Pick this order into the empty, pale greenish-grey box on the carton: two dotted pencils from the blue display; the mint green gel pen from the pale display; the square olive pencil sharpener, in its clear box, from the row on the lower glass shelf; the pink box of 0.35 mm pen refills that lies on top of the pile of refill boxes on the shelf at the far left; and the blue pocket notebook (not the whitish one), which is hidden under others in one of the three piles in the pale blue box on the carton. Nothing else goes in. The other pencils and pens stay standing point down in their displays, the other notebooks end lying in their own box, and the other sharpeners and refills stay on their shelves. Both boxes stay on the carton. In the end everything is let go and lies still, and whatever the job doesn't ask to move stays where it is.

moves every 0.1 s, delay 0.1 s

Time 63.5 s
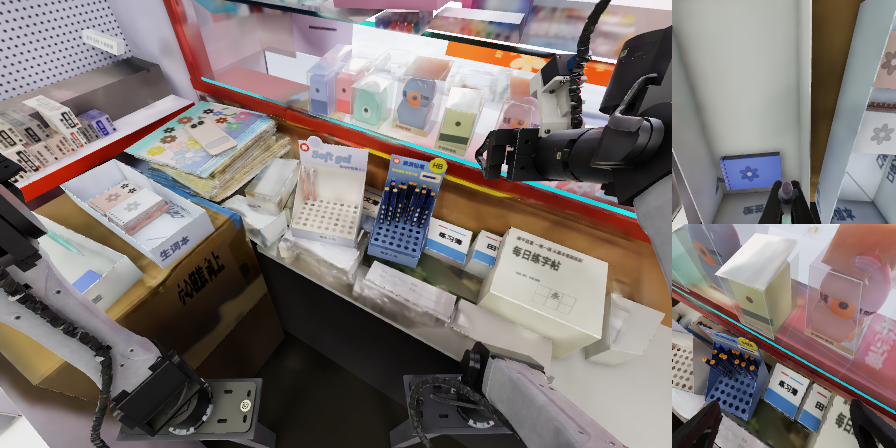C548 R566564344499557582600499502093 L367594332499600509544493589009

L516556497496495476500
L516555498497496477500
L515552498497496478500
L514540497497497481500
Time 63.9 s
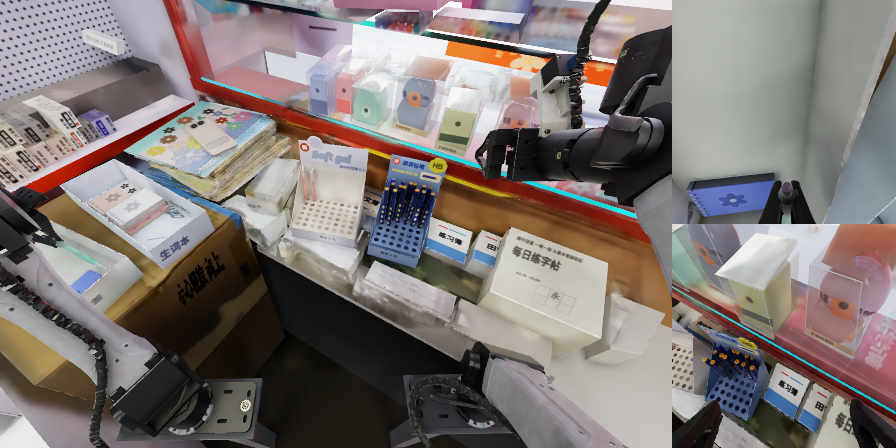C548 R566564344499557582600499502093 L367612333518598507539486591009

L514531497497497484500
L515516495497498488500
L515507494498499491500
L516503493497500492500
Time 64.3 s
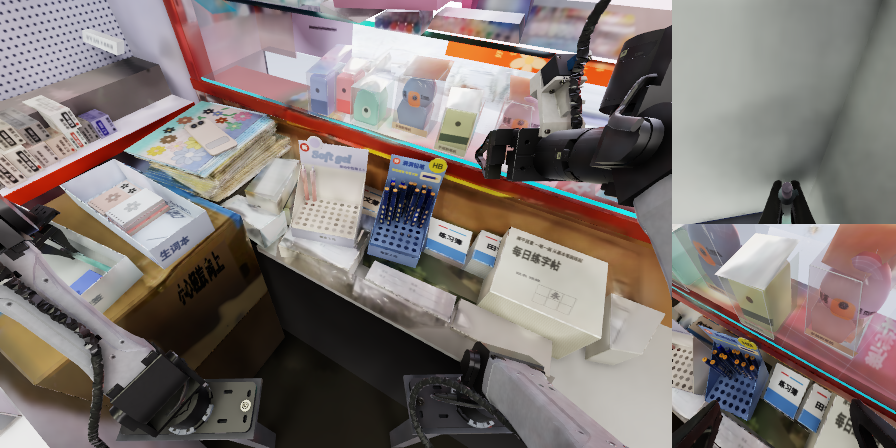C548 R566564344499557582600499502093 L367619334525596508536483592009

L516502492497500493500
L516502491496500493500
L516502491496500493500
L514501492496500494500
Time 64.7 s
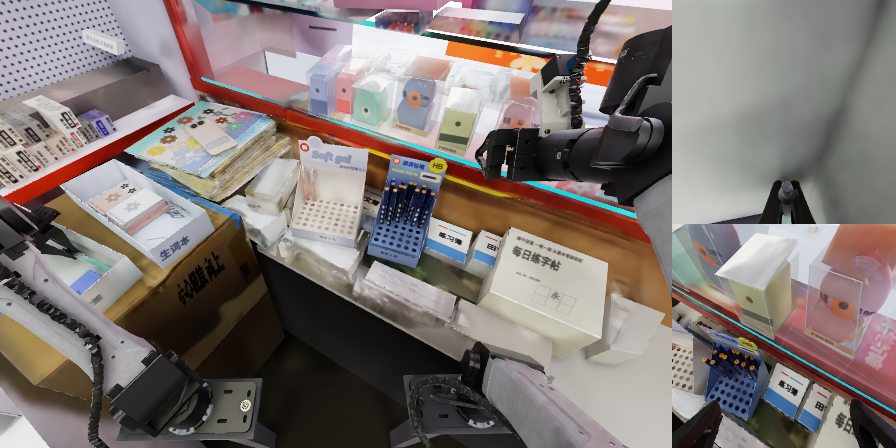C548 R566564344499557582600499502093 L368620334527596508535482592009

L512500493497500494500
L511500493497500495500
L509500494497500496500
L506500496498500497500
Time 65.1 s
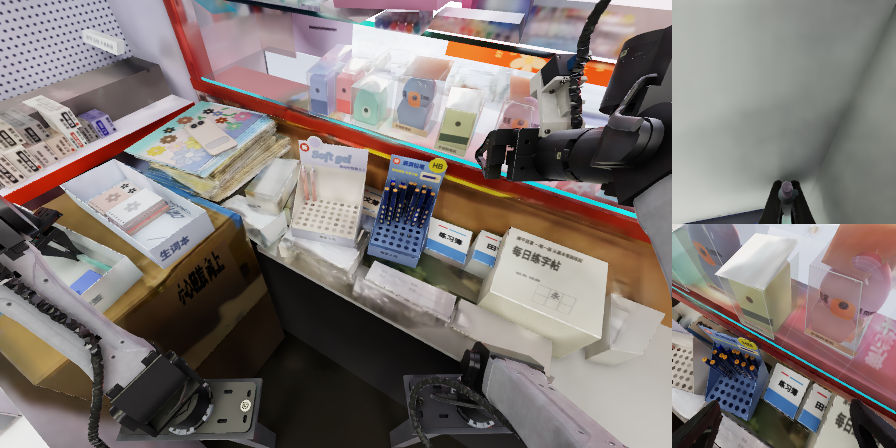C548 R566564344499557582600499502093 L370620333530595507535482592009

L505500497
L502500498
hold
L497500502
